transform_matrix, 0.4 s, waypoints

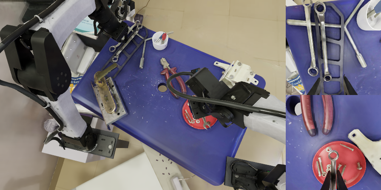R 203 -66 67, 22 14 -97, 47 -88 -1, 8. L 413 262 98, 14 -15 -98, -45 -89 7, 35. Camera 33 35 664, 27 16 -95, 20 -97 -10
right matrix: 0.852 0.475 0.220 0.203 0.455 -0.880 0.135 -0.066 0.258 -0.015 -0.966 0.067; gripper: 0.008
left matrix: 0.884 -0.445 0.141 0.413 -0.426 -0.892 -0.150 0.262 0.193 0.072 -0.979 0.098; gripper: 0.035

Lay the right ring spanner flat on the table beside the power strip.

right gripper: 0.000
left matrix: 0.913 -0.390 0.120 0.443 -0.386 -0.921 -0.055 0.264 0.132 0.004 -0.991 0.058; gripper: 0.036
